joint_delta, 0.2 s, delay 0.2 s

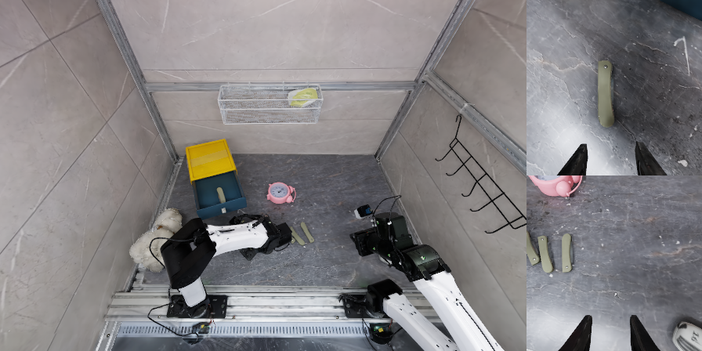R joints 17 34 39 -54 1 1, 189 -253 168, 62 17 -77, 26 -97 0, 33. L joints -58 97 59 -65 -34 -113, 205 149 73, 38 45 -81, 77 -64 0, 40. Camera -135 70 875, 65 1 -76, 0 -100 -1

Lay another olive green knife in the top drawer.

R500500500500500500499 L504507489504510487501
